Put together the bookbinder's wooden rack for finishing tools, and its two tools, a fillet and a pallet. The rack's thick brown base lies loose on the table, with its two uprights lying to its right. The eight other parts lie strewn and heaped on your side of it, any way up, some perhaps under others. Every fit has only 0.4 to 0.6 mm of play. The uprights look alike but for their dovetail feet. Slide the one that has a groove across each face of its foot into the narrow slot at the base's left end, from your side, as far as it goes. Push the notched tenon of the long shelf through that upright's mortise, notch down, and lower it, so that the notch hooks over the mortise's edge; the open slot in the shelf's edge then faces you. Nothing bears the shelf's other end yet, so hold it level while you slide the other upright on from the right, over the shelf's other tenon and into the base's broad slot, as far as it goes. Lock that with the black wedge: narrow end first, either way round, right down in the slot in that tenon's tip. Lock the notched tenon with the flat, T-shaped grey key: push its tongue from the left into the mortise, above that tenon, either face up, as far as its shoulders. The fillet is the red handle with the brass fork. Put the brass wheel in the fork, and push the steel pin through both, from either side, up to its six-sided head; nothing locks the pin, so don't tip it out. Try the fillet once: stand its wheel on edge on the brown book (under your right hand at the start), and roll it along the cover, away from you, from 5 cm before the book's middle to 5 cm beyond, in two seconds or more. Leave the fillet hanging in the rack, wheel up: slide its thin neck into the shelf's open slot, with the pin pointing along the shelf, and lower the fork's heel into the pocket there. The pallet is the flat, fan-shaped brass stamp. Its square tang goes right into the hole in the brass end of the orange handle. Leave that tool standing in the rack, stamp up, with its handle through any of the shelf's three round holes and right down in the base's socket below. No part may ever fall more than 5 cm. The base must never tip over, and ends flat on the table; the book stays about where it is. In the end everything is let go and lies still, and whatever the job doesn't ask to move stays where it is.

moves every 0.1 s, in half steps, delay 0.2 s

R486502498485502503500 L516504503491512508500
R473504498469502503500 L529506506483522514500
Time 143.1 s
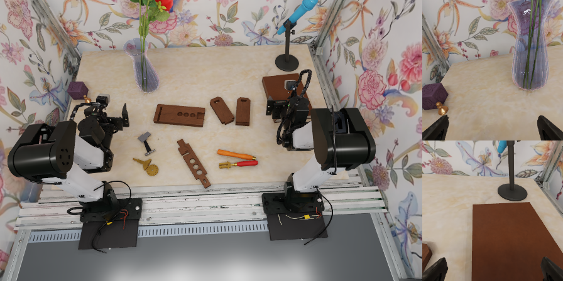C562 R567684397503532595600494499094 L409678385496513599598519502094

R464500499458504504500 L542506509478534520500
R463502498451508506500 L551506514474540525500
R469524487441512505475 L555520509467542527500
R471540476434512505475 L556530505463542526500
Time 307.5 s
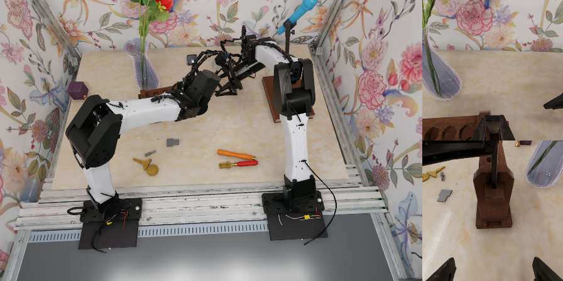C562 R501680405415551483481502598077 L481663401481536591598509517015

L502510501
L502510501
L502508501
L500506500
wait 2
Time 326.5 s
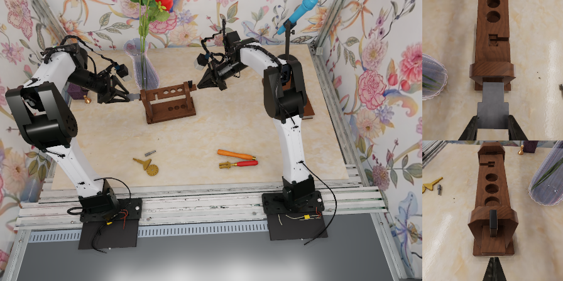C562 R487677403416551482480502598000 L425674388561578513521500402033

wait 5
R496502499 L504502501
R494504498 L509504502
R496502499 L507504504
R494502498 L506504502
R494504498 L505504504
R496504499 L503504503
R497504497 L503504503
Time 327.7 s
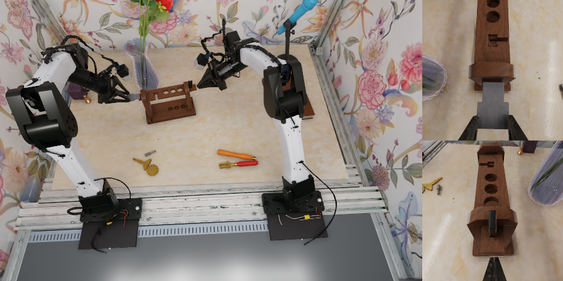C562 R486677403416551482480502598000 L425674388561578513521500402033

R497504497 L503504503
R498504499 L503504503
L502502504
hold
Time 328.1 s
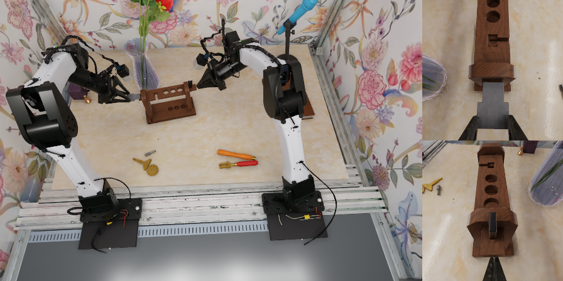C562 R486677402416551482480502598000 L425674388561578513521500402033

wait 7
L502502501
L503502503
L503502503
hold
hold
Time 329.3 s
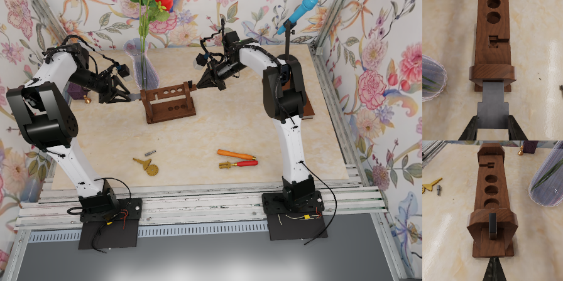C562 R486677402416551482480502598000 L426674388561578513521500402033

hold
L506502502
L512502505
L512502502
L507502501
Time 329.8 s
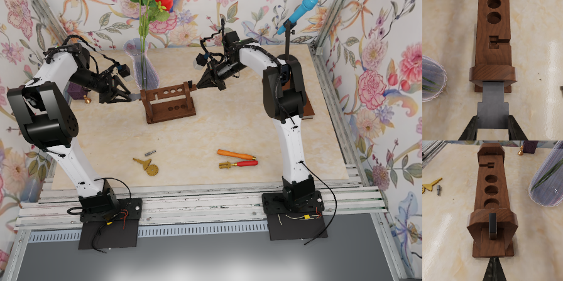C562 R486677402416551482480502598000 L426675389561578513521500402033

hold
hold
hold
L507502501
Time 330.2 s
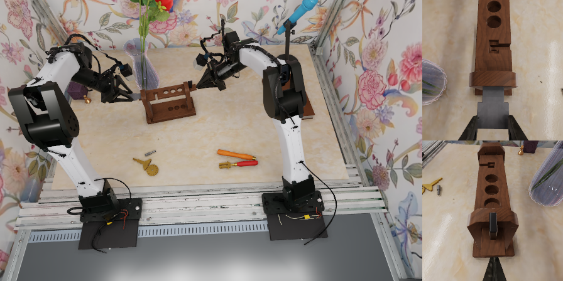C562 R486677402416551482480502598000 L427675389561578513521500402033

L513502500
L517502501
L519502503
L519500503
L519500503
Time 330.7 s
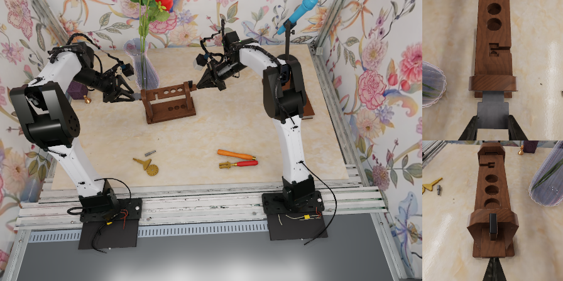C562 R486678402416551482480502598000 L430675390562578513521499402033

L514500502
L510500501
L504500498
hold
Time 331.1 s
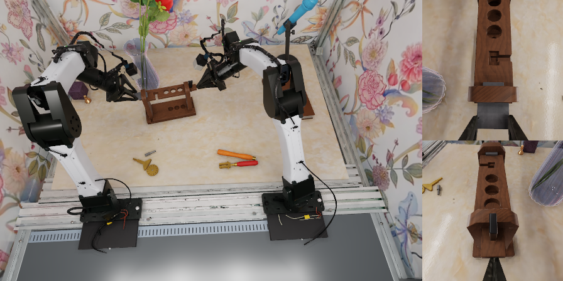C562 R486678402416551482480502598000 L432675390562578513521499402033

L503500497
L503500497
L503500497
L503500497
hold
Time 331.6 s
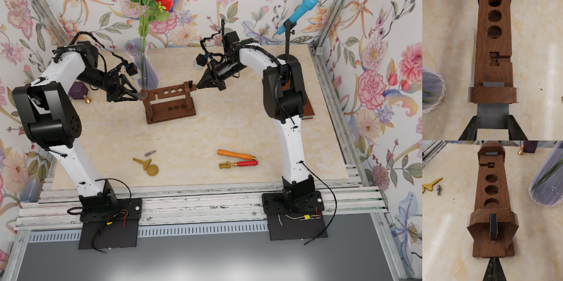C562 R486678402416551482480502598000 L432675390562578513522499402033

hold
hold
hold
L501498498
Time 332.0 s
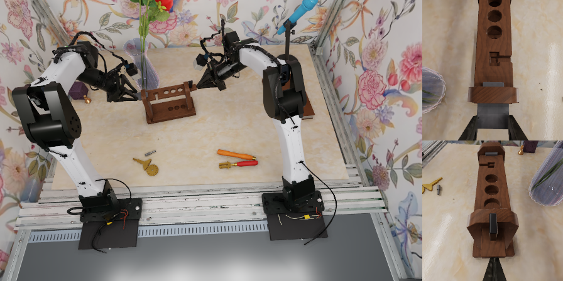C562 R486678402416551482480502598000 L432675390561578513522500402033

L500496497
L498496499
L498496499
L498496499498500499515
L498496499498500499515
L498496499498500499509
L494496501
L493496499
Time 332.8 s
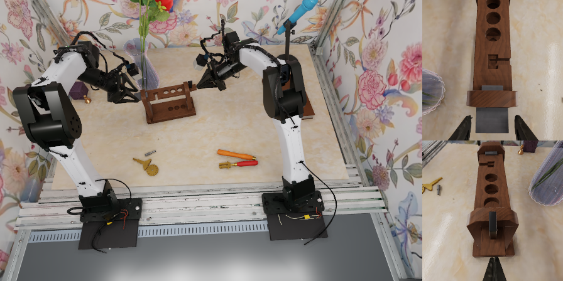C562 R486678402416551482480502598000 L433675390562578513521500402047

L494496501
L499496502
L497494503
L496496505
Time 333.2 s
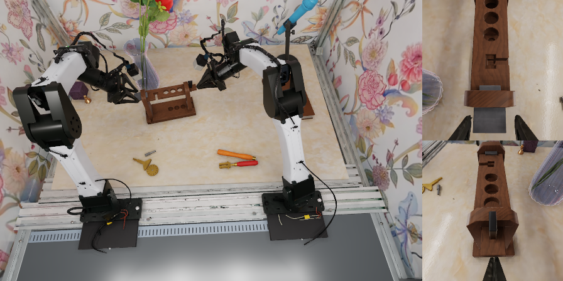C562 R486678402416551482480502598000 L433675389562578512521498402047

L497498503
hold
hold
hold
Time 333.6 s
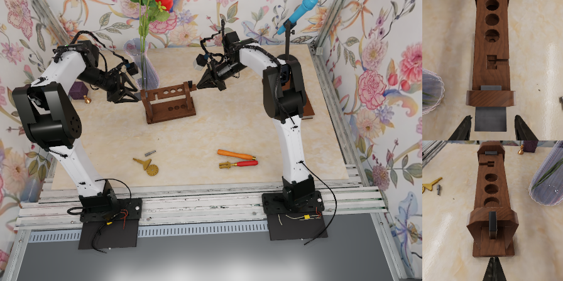C562 R486678402416551482480502598000 L432674389562578512521499402047

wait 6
R528500500500500497490 L488486498
R560500500 L475470495
R566506471501502483500 L468460494
R568510447502504473500 L469456490
R552500434506504468500 L480466486
R540480434517504467534 L492482485
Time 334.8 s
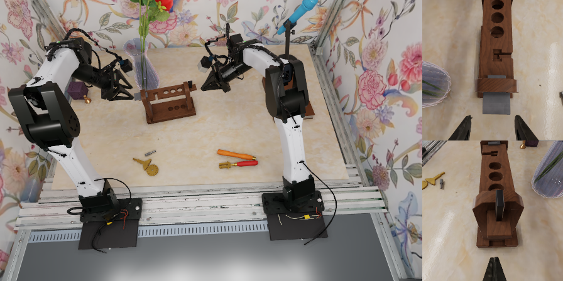C562 R495684397420557480482509598000 L427668390561578515522501403047

R535476436521504465534 L499492486
R530486442517504467522 L503498490
R532494446517506464500 L502498494
R536502444514510462500 L503498497
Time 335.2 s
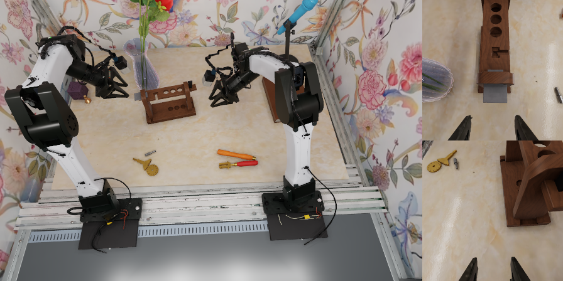C562 R499683385429568481482508598033 L426667389562578513521499402047

R536500447512510463500 L503496497
R536496447515510463500 L501496498
R538496446515510463500
R539500447514510465500
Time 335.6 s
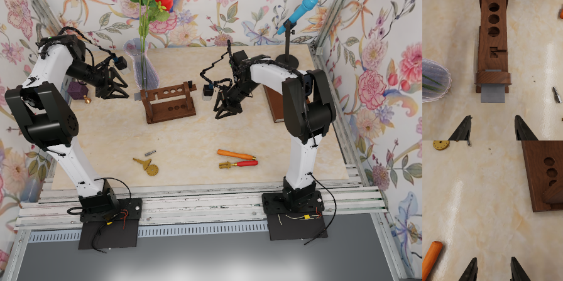C562 R504685372444582485486508599033 L426667388562578512521499402047

R541500445512512463500
R542500444514512462500
R539500447512512463500
R540500442512512463500
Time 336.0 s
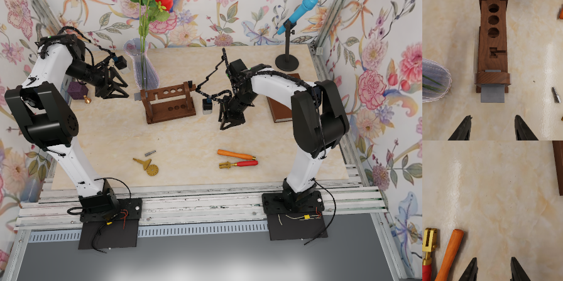C562 R508687361459591488488508599033 L426666388562578512521499402047

R546502439512514461500
R546504442511514462500
R547502440509514461500
R546502445511516462500
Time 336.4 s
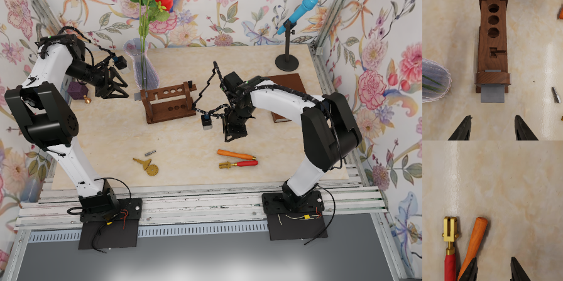C562 R512689349476597492491506599033 L426666388562578512521499402047

R546502445510514464500
R538498464509514474500
R532504480510514479500
R527512489510512485500
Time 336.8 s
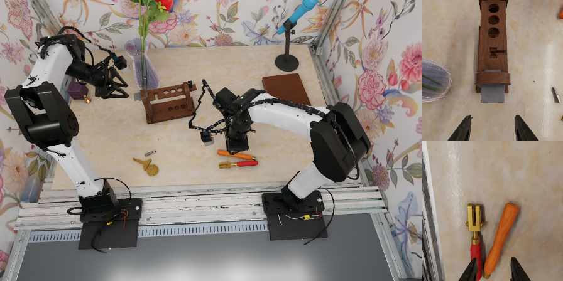C562 R516691340489599494494505600033 L426667388562578512521499402047

R522516490509508486500
R515512494509506492500
R506506502511506496500
R505506504511506496500
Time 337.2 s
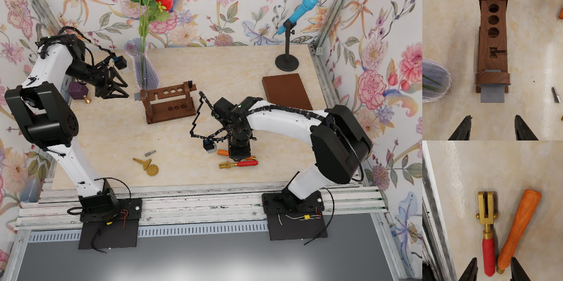C562 R520695337497600494497506600033 L426667388562578512521499402047

R503504505510504498500
R505504504510504498500
R505506504510504498500
R503502505510502498500
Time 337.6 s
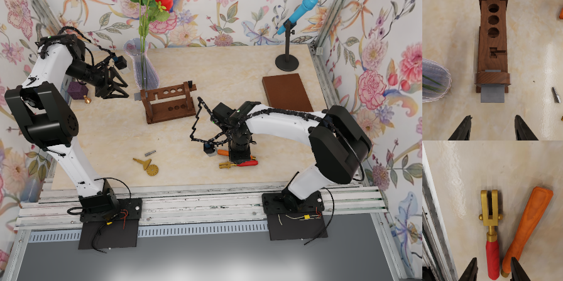C562 R521697336499600495499505600033 L426667388562578512521499402047

R501496508508502499500
R498492512508502499500
R501492511508502499500
R499492510507502501500
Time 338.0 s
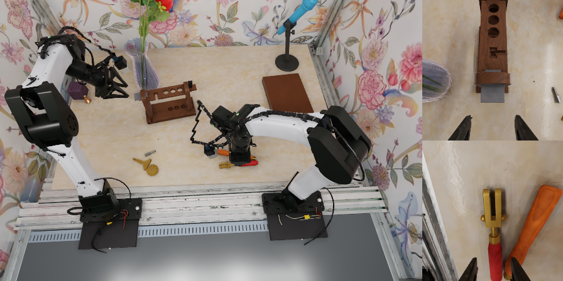C562 R521699335501600495499505600033 L426667388562578512521499402047

R501492511507502501500
R499492510507502501500
R498492509506502502500
R498494506
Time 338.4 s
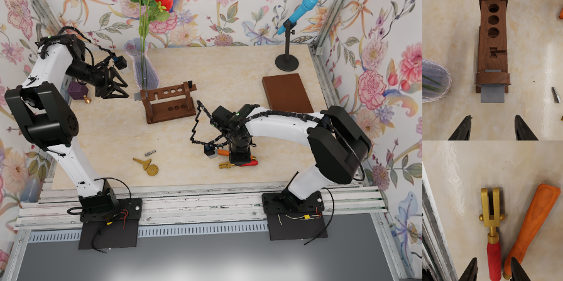C562 R521698336501600497500503600033 L426667388562578512521499402047

R497496503
hold
hold
hold
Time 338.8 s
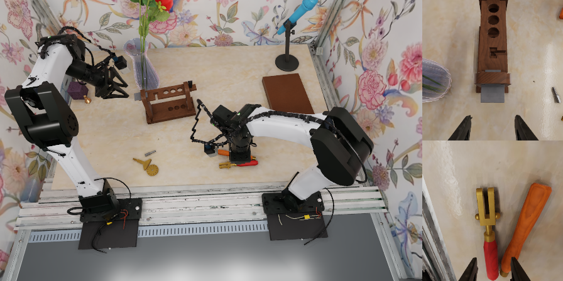C562 R521698336500600499500501600033 L426667388562578512521499402047

R498516496499496494500
R496528492499492492500
R496534489498490490500
R502536491498492490500
R505532494498496493500
R505530494498496493500
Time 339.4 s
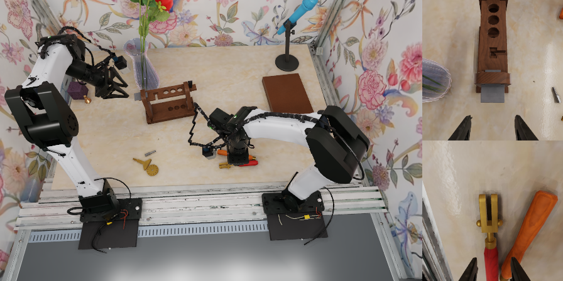C562 R520700335503600499497501600033 L426667388562578512521499402047

R504530493498496493500
R504526493498496493500
R505526494497498495500
R507526495
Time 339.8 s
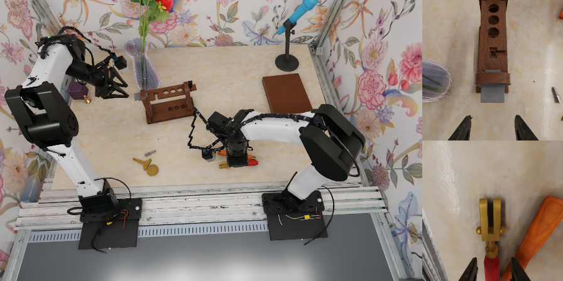C562 R519703335504600500495500600033 L426667388562578512521499402047

R508530494497498495500
R509528495497498495500
R509522495497498495500
R507516495
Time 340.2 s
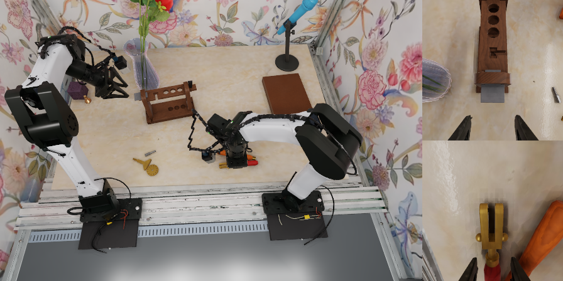C562 R520705335504600500495500600033 L426667388562578512521499402047

R507514495
R508514494497498495500
R508514494497498495500
R508512494
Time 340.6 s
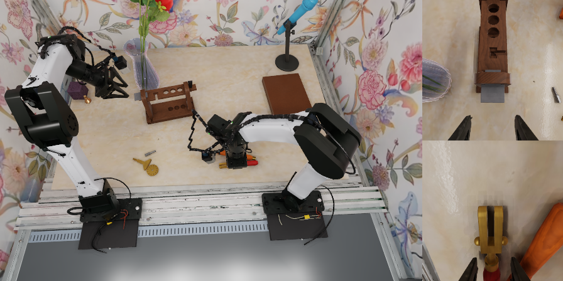C562 R519706335504600500495500600033 L426667388562578512521499402047

R504506495
hold
hold
hold
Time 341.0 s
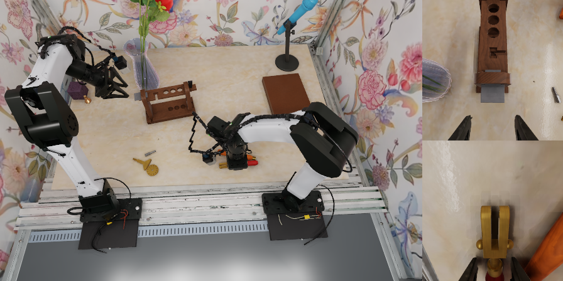C562 R520708334506600499495501600033 L426667388562578512521499402047

hold
R501500498500500500467
R501500498500500500467
R500500500500500500485
R501500498500500500486
R503500500500500500486
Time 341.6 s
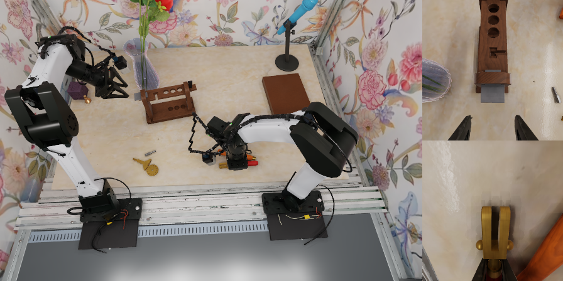C562 R520708334506600499494501600015 L426667388562577512521499402047

R500464500
R500430500
R480400502500516503490
R458384507502530507490
R452438504501540508490
R461494496498544506490
R472532490495542503490
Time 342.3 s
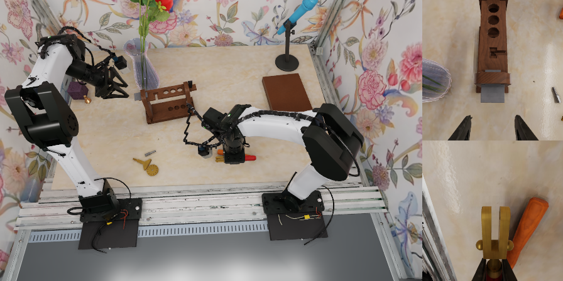C562 R514694337502600502502498600015 L426667388562577512521499402047

R474542494495534503490
R474536499496524507490
R478530505499518510490
R478522505501512508490
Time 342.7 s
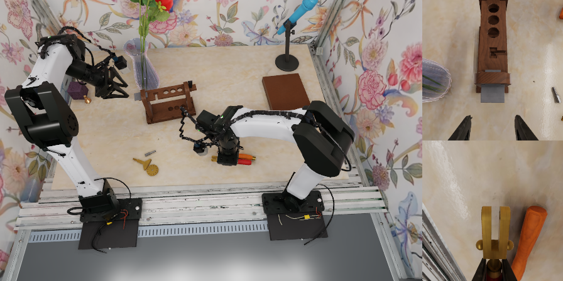C562 R513700335505600499517500599015 L426667388562577512521499402047

R481518505501508508490
R482514503501506508490
R485514503499506507490
R487516503499506507490
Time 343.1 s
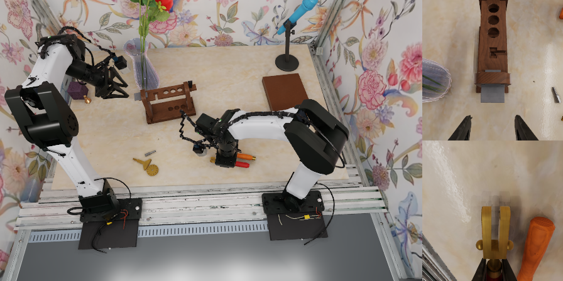C562 R512704336504600500520500598015 L426667388562577512521499402047

R487516503499504507490
R489512501498504506490
R487504503498504506490
R485500503499504507490
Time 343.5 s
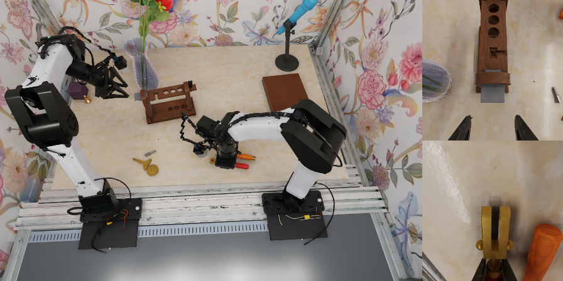C562 R512707335504600499520500598015 L426667388562577512521499402047

R487498503501504506490
R487498503499504504490
R489498501499504504490
R492498501
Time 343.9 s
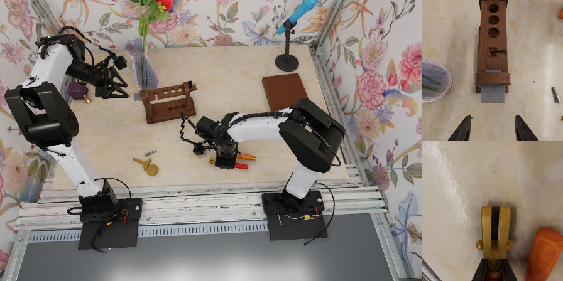C562 R511707336503600500520500598015 L426667388562577512521499402047

R490496502
R493496502
R495496503
R495496503
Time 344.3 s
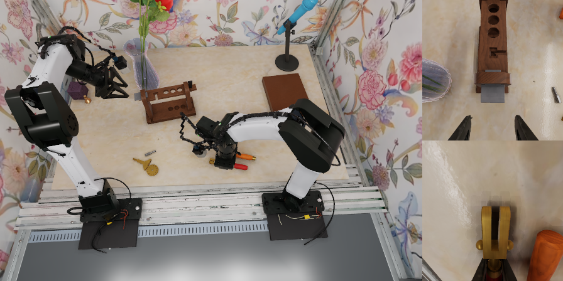C562 R511707335502600499522501598015 L426667388562577512521499402047

R495496503
R496496505
R497498503
hold
hold
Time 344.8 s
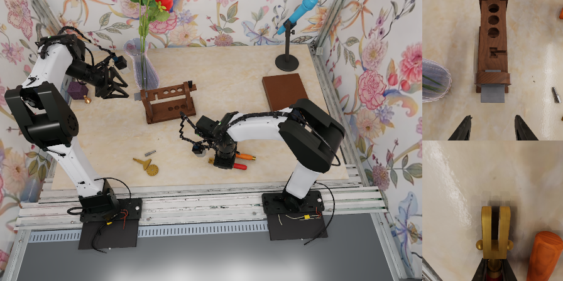C562 R510707336501600499522501598015 L426667388562577512521499402047

hold
R500500500500500500520 L509502471496496515500
R500500500500500500520 L517504442493490528500
R500500500500500500516 L516500440491490529500
R502474501 L515494435495488537483
R503450503502502501500 L507502438494482542483
